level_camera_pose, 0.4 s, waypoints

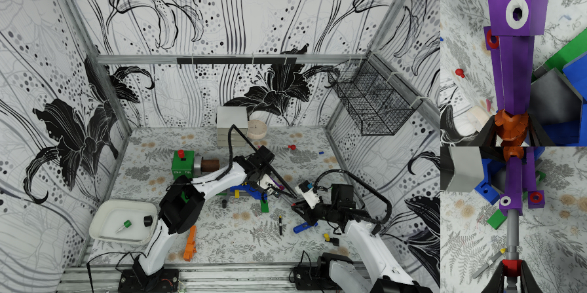R 296 786 352, -55 69 47, 75 16 64, 19. L 181 777 483, 42 83 37, -65 56 -52, 31. Camera 884, 0 77 64, 100 0 0
R574696338445569547575516564019 L545694371542583537435556448031

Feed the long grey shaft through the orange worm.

R574696338445569547575516564004 L545697371542583538435556448017
